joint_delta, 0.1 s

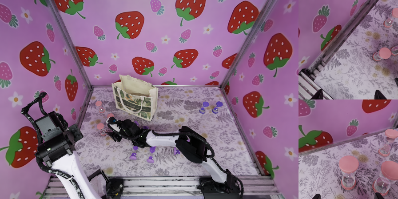R joints 65 132 94 20 -1 0, 276 292 139, 40 86 -32, 91 -42 0, 61. L joints 37 49 74 -76 1 0, 158 422 302, 51 38 -77, 60 -80 1, 61. Camera -117 67 880, 64 -1 -77, -1 -100 0

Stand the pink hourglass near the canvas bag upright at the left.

R500394412504500499501 L500500500500500500501
